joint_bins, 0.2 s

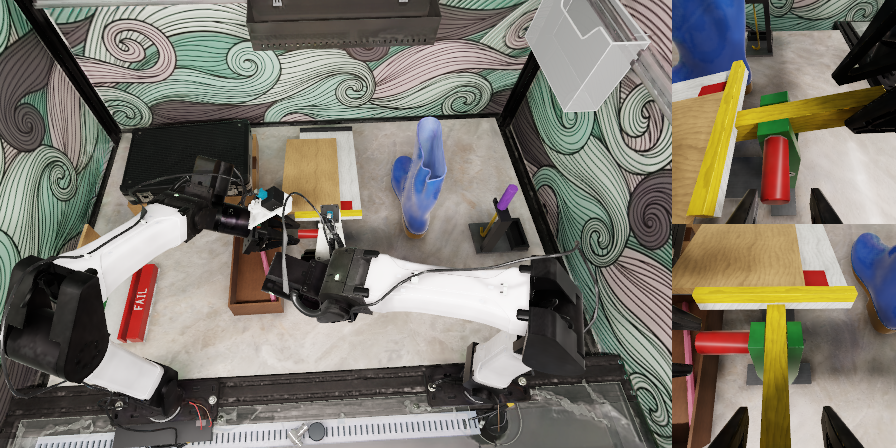R joints 71 90 72 -55 45 65, 216 -30 189, 74 -4 -67, -4 -100 2, 45. L joints -22 90 58 -26 57 53, 273 45 178, -3 -89 -45, -100 4 -1, 32. Camera -124 -23 853, 52 -2 -85, -5 -100 -1

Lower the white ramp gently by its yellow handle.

128 128 128 128 128 128 123 125 130 127 133 127 125 84
